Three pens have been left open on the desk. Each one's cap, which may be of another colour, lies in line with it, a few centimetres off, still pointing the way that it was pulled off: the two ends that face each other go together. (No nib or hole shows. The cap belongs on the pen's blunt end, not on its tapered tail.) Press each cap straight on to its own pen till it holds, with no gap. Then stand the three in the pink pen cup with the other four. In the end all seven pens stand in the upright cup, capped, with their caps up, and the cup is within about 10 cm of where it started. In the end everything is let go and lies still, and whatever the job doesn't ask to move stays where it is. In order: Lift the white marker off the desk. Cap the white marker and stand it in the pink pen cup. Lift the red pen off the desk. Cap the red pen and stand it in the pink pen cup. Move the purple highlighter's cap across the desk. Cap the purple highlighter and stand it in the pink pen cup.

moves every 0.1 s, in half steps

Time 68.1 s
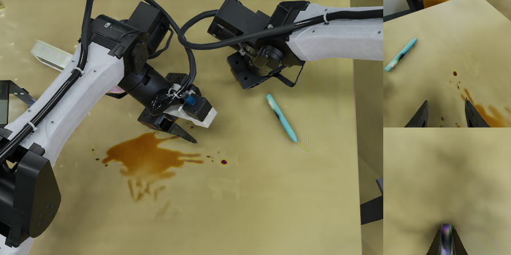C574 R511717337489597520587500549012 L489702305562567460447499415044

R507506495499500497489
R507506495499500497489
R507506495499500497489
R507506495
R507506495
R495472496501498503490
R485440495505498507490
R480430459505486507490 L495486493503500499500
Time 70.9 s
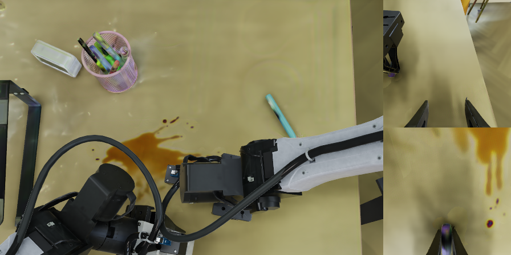C574 R498717279480598506517498599012 L480704255571569486483497402044

R495500491 L513480511504498495500
R495500491 L512484508
R495500491 L507488504
R497500492 L505490504
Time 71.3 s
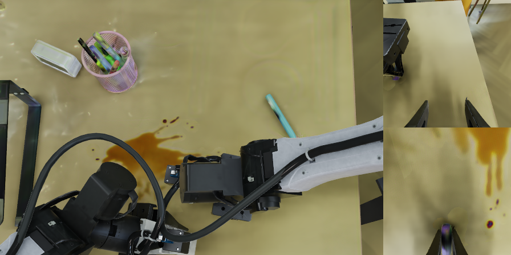C574 R498717279479598506517498599012 L481703256571569487483498401044

R497500492 L503492504
R499500493 L501492503
R499500493 L502494501
R499500493 L502494501
R500500491 L500496500
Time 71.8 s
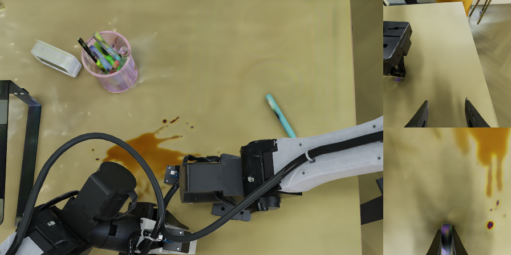C574 R498717279479598506516498599012 L481702257572568487484499401044

R499500493
R499500493
R499500493
R499500493
R499500493497498501519
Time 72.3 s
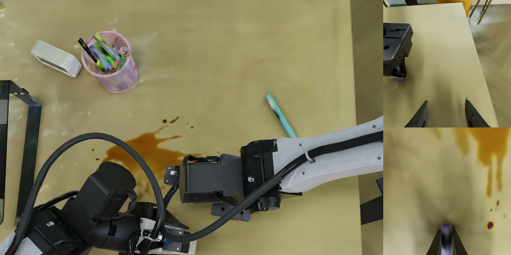C574 R498717279479598506516498599014 L482702257572568488484499401044

R499500493497498501519
R501500494497500501515
R504500493
R505502494
R504502495
R504502495
R505502494
R494464495497500505500 L486492502503496499500
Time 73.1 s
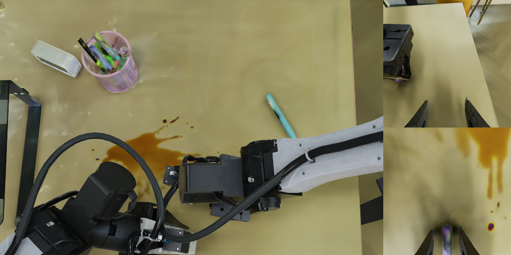C574 R497717278478597505516498599030 L482701257572568488484500401044

R483428494497500512500 L472484506504492495500
R510418520507516517500 L477492542504486497500
R528408552516532526500 L488512574496482503500
R544414582529552541500 L526524588493494505500
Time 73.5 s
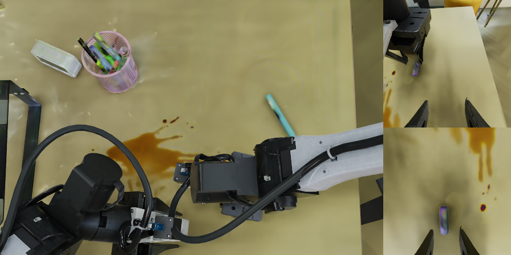C574 R503712280476597508521497598030 L480699264574567494491502400044

R554430604536568549500 L561520594496506505500
R560446614539580552507 L568524576496514503500
R562450619540586555507 L562530559497516501500
R563452622538590559508 L540536531496514500500
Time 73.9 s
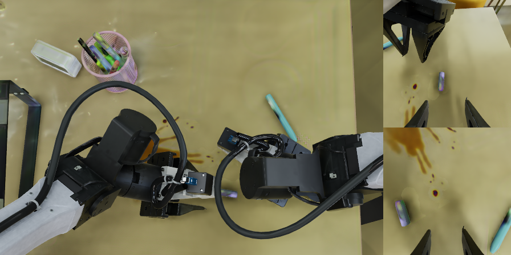C574 R511709290462587530547491588037 L490701277573568492488502401044

R567454627535592560505 L525540512495512502500
R565462621531584551507 L513530497495510502500
R563468618527576545505 L509520495496508500500
R544476593523558531500 L505514494496506498500
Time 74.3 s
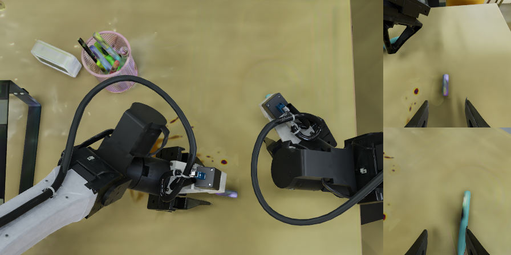C574 R522710307461571558579494561045 L492705279572569490485501401044

R530480570516544521500 L505514494496506500500
R513478546513530515500 L504514493496506500500
R508478533510520512500 L505514494496506500500
R505474527508516511500 L503512495
